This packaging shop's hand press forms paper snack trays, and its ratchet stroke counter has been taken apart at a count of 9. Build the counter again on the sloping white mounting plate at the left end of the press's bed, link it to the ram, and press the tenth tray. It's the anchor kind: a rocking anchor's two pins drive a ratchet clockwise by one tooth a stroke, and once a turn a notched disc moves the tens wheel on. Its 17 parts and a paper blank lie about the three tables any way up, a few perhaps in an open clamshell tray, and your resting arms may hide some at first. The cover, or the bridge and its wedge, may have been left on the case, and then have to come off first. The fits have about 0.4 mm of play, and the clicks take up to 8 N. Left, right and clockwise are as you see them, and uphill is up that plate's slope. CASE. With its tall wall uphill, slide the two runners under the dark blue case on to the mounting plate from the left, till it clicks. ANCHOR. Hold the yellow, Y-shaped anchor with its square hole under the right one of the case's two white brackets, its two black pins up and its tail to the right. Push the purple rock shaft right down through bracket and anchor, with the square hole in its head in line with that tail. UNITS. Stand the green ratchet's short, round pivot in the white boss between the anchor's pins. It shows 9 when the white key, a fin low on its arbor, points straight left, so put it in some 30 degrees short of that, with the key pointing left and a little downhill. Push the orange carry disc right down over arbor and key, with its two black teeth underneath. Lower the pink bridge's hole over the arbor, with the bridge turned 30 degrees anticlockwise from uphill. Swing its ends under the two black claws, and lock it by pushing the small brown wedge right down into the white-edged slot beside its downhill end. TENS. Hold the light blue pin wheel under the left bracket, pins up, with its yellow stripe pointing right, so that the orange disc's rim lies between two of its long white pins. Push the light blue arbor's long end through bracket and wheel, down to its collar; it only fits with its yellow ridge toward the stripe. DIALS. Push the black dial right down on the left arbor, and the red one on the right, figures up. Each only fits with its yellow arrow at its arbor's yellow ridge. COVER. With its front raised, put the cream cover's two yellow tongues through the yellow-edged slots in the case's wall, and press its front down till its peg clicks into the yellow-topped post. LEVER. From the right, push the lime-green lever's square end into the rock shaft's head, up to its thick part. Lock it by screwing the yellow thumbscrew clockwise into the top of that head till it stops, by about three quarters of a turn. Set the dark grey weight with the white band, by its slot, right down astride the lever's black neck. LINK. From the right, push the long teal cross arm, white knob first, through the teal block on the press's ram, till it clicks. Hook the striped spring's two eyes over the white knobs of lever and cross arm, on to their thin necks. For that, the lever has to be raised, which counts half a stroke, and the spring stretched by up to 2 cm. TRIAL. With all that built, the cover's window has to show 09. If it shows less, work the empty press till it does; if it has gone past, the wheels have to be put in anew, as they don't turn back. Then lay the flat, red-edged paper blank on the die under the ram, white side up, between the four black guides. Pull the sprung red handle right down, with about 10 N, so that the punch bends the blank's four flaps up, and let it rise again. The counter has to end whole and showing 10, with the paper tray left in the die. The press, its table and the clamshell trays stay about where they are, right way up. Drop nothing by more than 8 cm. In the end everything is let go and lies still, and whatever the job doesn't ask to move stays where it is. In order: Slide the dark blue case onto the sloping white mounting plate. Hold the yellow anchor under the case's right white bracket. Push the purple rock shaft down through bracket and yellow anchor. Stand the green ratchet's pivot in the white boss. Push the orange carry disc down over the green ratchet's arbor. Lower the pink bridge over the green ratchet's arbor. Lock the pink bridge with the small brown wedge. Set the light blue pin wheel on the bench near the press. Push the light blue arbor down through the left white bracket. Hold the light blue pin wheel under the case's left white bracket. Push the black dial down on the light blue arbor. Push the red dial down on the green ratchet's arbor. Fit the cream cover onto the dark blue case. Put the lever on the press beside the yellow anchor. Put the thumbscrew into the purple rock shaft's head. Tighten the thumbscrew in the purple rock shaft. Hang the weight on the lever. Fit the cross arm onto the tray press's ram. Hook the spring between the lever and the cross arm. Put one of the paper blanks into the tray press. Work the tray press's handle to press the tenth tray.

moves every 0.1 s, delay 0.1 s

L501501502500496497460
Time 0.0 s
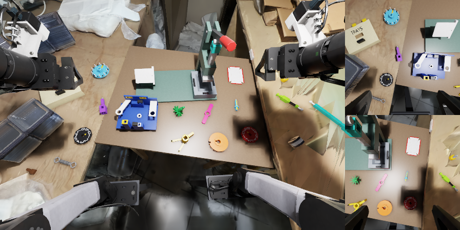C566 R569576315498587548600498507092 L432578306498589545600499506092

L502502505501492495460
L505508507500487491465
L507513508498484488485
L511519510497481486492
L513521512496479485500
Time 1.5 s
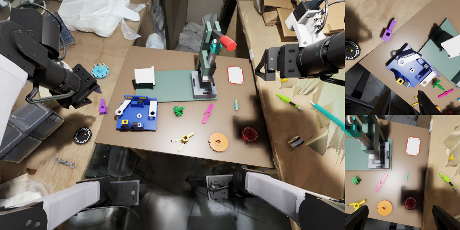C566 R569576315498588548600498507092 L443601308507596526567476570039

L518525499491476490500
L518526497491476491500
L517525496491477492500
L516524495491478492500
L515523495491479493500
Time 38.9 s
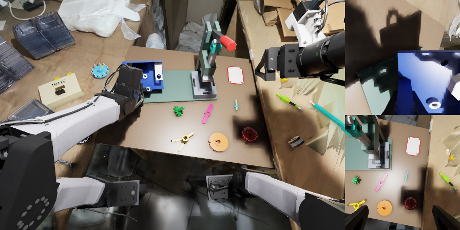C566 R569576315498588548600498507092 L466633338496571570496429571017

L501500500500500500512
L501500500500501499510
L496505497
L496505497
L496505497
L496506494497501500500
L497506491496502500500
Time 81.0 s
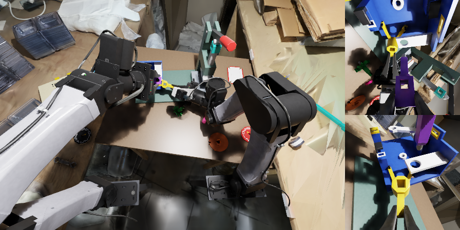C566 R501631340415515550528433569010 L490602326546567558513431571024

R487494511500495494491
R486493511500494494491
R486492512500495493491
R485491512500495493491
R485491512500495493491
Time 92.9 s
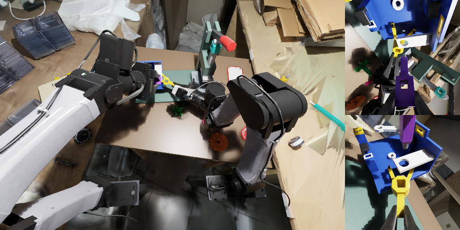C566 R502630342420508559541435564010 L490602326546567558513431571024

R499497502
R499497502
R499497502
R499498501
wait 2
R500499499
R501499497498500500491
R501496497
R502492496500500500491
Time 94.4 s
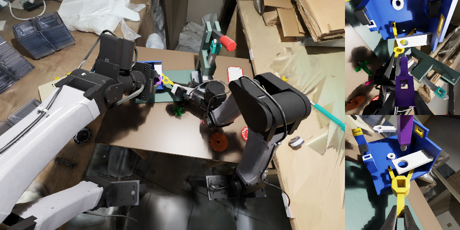C566 R502629342420509559541436565010 L490602326546567558513431571024

R502494496
R503495496
R503497496
R502499496
R502499497
R502498499
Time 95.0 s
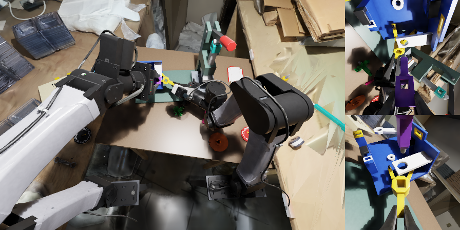C566 R502628341420509559541436565010 L490602326546567558513431571024

R501497500
R500496500
R500497500
hold
hold
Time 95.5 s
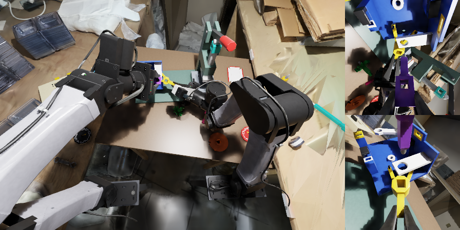C566 R502628341420508559541435564010 L490602326546567558513431571024

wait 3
R500502500498499500491
R500504500497499501491
R500505502496499501491
R500505505496499501491
R501505506498499501491
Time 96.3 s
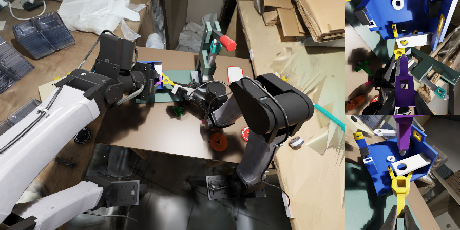C566 R502627341420508559541435564010 L490602326546567558513431571024

R501504508499500500491
R500504508
R499504508
R497507507498499499491
R496510506497498498491
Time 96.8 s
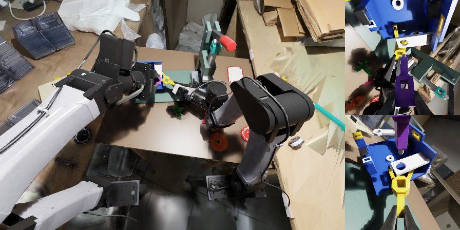C566 R503627341420507559541435564010 L490602326546567558513431571024

R496510505496498497491
R494511506496497496491
R493510506496496496491
R491507506497496495491
R491505505498495495491
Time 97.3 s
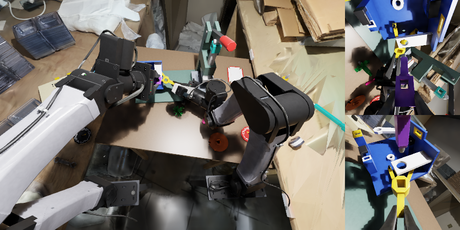C566 R502628342419510558540436566010 L490602326546567558513431571024

R490505504498494494491
R490504504498494494491
R490504503497493493491
R490505503497492492491
R490505503497491491491
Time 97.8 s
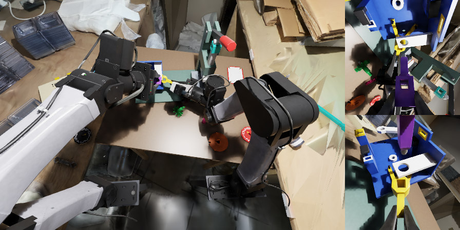C566 R500628343417514555534434567010 L490602326546567558513431571024

R490504502497491491491
R491505501497491491491
R492505501497491491491
R492504502497491492491
R493502502498491492491
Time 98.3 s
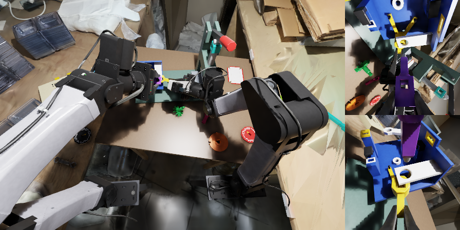C566 R498627344414520548522431569010 L490602326546567558513431571024

R494500502498493494491
R495499503499495496491
R496497503499496497491
R496495505500497498491
R496494505501497498491
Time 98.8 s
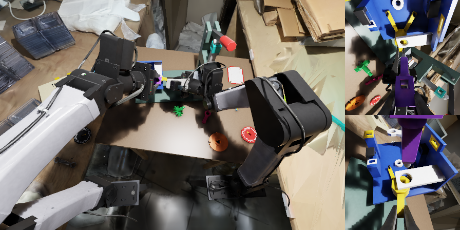C566 R496626345413524543515430570010 L490602326546567558513431571024

R496495504
R497496503
R497496503
R497497503
R497497503
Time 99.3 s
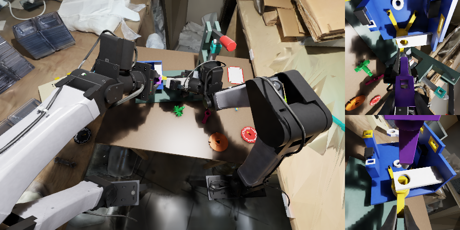C566 R496625346413524543514429569010 L490602326546567558513431571024

R497498502
R498499501
hold
hold
hold
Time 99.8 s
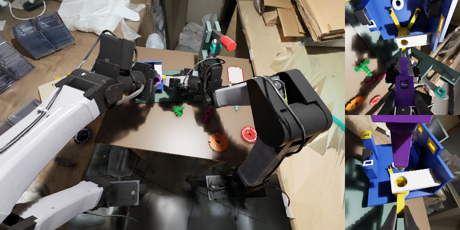C566 R495625347413525542513429569010 L490602326546567558513431571024

hold
L499499503501499500490
L499498506502498500490
L499499508503498501490
L499499511503497501490
L499500513503497501490
L499499516504496501490
L499496514505497500490
L499495514505497500490
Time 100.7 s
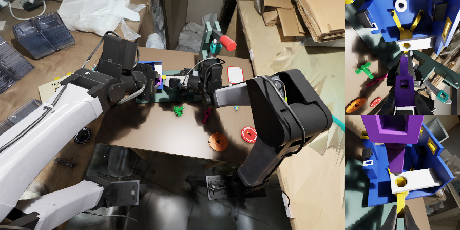C566 R495625347413525542513429569010 L490605328545569557513432572024

L500495514505498500490
L500497513504498500490
L500497512504499500490
L499496510504498500490
L498496509503498500490
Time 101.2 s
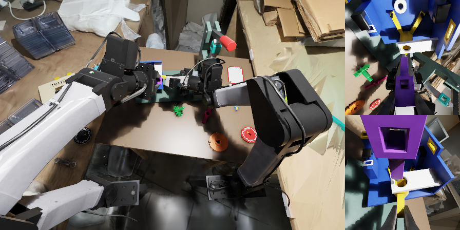C566 R495625347413525542513429569010 L491606329545569557513432572024

L498496509503498500490
L498497508503498500490
L498496508503498500490
L498495508503498500490
L498495508503498500490
L498495508503498500490
L498495508503498500490
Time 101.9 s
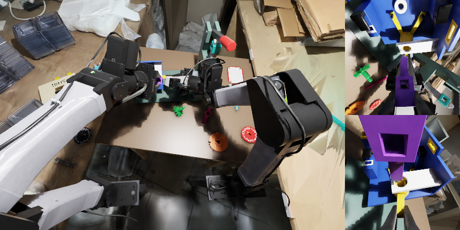C566 R495625347413525542513429569010 L491607329545569557513432572024

L498495506503498500490
L499496504
L499498502
hold
hold
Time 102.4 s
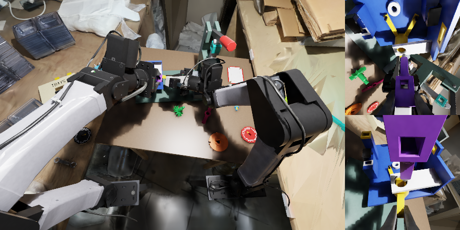C566 R495625347413525542513429569010 L491605331544568559513430570024

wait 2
L501499500501502499490
L502498501501503499490
L502499501501503499490
L500501500501504499490
L498503500500503500490
L497505498499502500490
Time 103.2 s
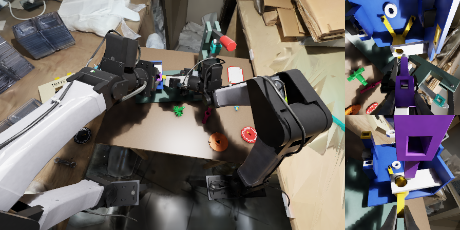C566 R495625347413525542513429569010 L490605332544566560512429569024

L499506497498503500490
L501506496498503500490
L501506496498503500490
L502506496498503500490
L502506496498503500490
L502506496498503500490
L501506496498503500490
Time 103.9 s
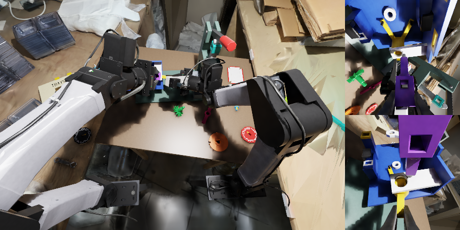C566 R495625347413525542513429569010 L489605332544566561512429569024

L501506496
L500505497
L500505497
L499505497
L499504498
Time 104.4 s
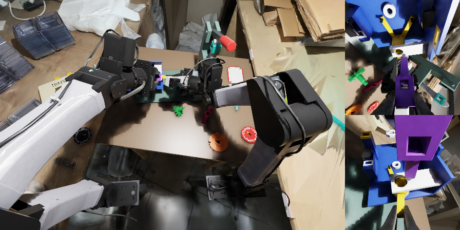C566 R495625347413525542513429569010 L490605332546566559514429569024

L499504498
L499504498
L498504498
L499504498
L499504498
L499503498
L499502499
hold
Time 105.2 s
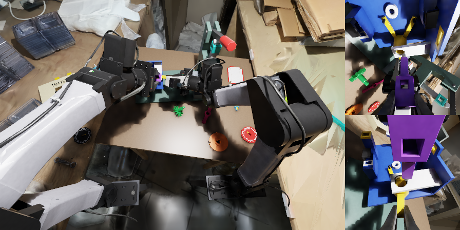C566 R495625347413525542513429569010 L490606332546567559514429569024

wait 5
L500500499
L501501497499500499490
L501501498
L501500499500500500490
hold
hold
hold
hold
L501501499
L501502500
L500503500499500500490
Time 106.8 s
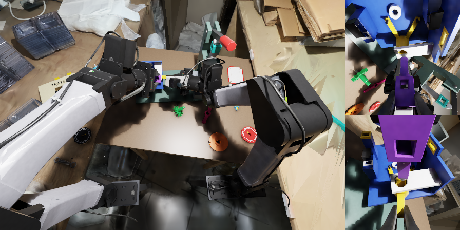C566 R495625347413525542513429569010 L490607331545568558514430570024

L501503501
L501504501
L501505501499500500490
L501503501
L502501502
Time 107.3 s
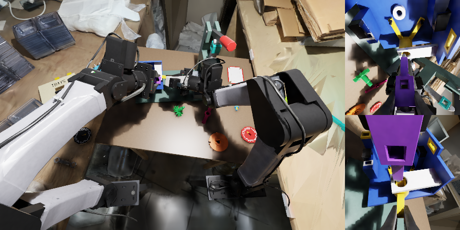C566 R495625347413525542513429569010 L489608331545569557515431571024

L501500501
L501499501
L503498504502500499490
L504496506503501498490
L504496507503501498490
L503497508504501498490
L503498509504501498490
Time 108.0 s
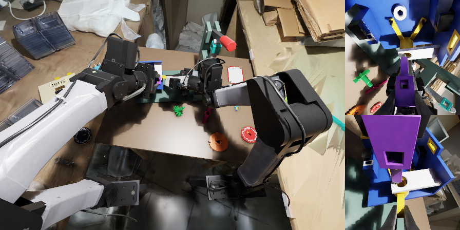C566 R495625347413525542513429569010 L490609332545569557515432571024

L501500508503500498490
L500502506502500499490
L499502505
L499502505
L499501505
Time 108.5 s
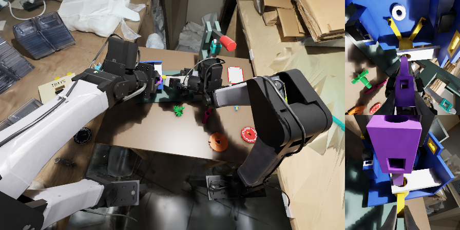C566 R495625347413525542513429569010 L490609332546568557514431571024

L499501504
L499501504
L499501504
L499501504
L500501503
L500501503
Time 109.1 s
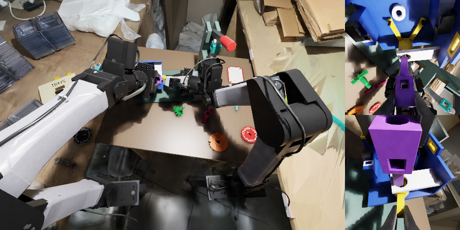C566 R495625347413525542513429570010 L490609333546568557514431571024

L501500505503500500490
L502499507504501500490
L502501508504501500490
L502502510504500500490
L502504512503500500490
L502506513503500500490
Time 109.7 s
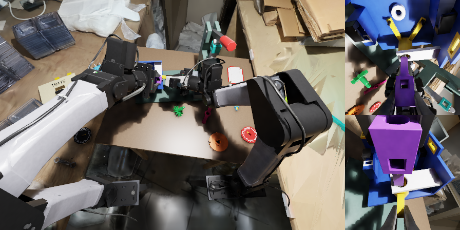C566 R495625347413525542513429570010 L490609333547567557514431571024

L502507514503500500490
L502509516503499501490
L501511515503499502490
L500513515502498502490
L500512515502498502490
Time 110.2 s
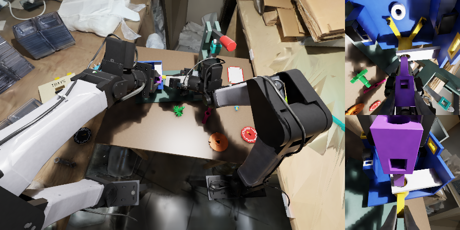C566 R495625347413525542513429570010 L490609333548567556513431571024

L500512515502498502490
L500511515503498502490
L500510515503498502490
L500510515503498502490
L500510515503498503490
L500510515503498503490
L500510515503498503490
L499509510502497503490
L497509506500497504490
L499504506502497503490
L500500507503497502490
L500499510504495500490
L499497513506493498490
L497499512506491498490
L496501512505489498490
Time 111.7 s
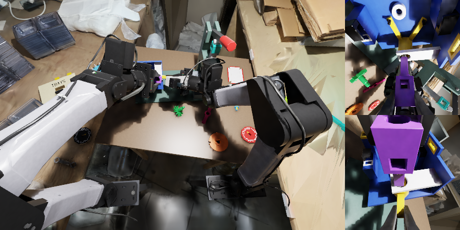C566 R495625347413525542513429570010 L490609333549566557511431571024

L496505507502493501490
L496510502498496505490
L497511501498500507490
L499512500497503508490
L500511502498505509490
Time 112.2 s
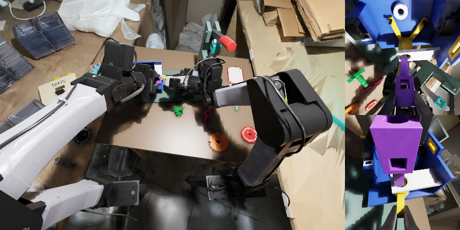C566 R495625347413525542513429570010 L490609333549565558509430571024

L501510503498506509490
L501507509500505508490
L500504514503503507490
L500503515503499504490
L500503515503495501490
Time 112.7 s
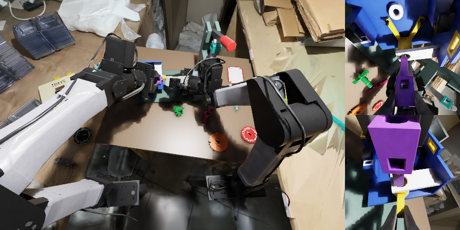C566 R495625347413525542513429570010 L490609333549568555517430570024

L499504514502493499490
L499504513502492498490
L500506513503495499490
L502507513503497501490
L500509513503497502490
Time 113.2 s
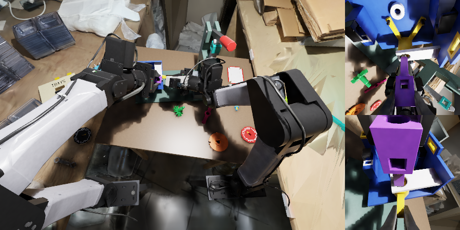C566 R495625347413525542513429570010 L490609333549567556514431571024

L499512513502497502490
L499512513502497502490
L500511513502497502490
L500511513502497502490
L499511513502497502490
L499511513502497502490
L500511513502497502490
L500511513502497502490
L500511513502497502490
L500510505499498501490
L500509497497499501490
L499505495497498501490
L497500492497497502490
L496497495498495502490
L495493499499493502490
L496492501501494502490
L498490503503496502490
L497492503502496502490
L497494502501496502490
